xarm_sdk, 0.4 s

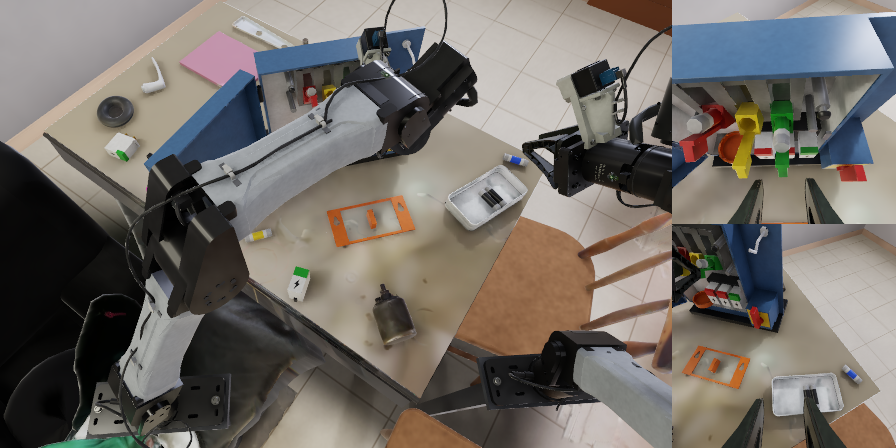R 283 -263 251, 74 35 -57, 43 -90 0, 30. L 399 -28 211, 78 16 -61, 17 -98 -4, 32. Camera -60 53 693, 46 -5 -88, -6 -100 2
right.set_servo_cartesian([283.1, -263.4, 250.9, -179.8, -55.0, 25.3])
right.set_gripper_position(278)
left.set_servo_cartesian([399.4, -28.0, 211.3, -175.8, -52.5, 6.7])
left.set_gripper_position(290)

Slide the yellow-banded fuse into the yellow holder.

right.set_servo_cartesian([283.0, -263.2, 250.8, -179.8, -54.9, 25.3])
right.set_gripper_position(272)
left.set_servo_cartesian([392.1, -27.4, 236.0, -180.2, -55.0, 10.3])
left.set_gripper_position(294)
